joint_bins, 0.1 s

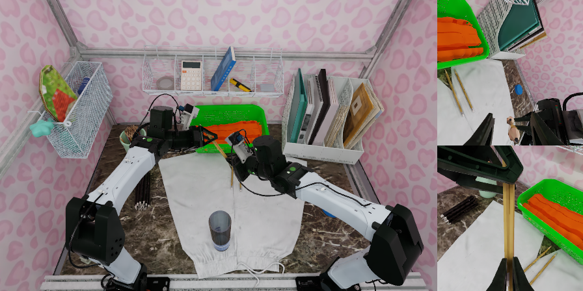R joints 39 85 67 -10 -8 -5, 345 6 236, 58 66 -48, 75 -66 0, 9. L joints -15 92 81 -20 49 -31, 394 65 286, 34 -87 -35, -41 -48 78, 42. Camera -128 40 876, 64 0 -77, 0 -100 -1

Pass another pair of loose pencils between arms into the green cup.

128 128 128 129 128 128 0 128 128 128 128 128 129 102
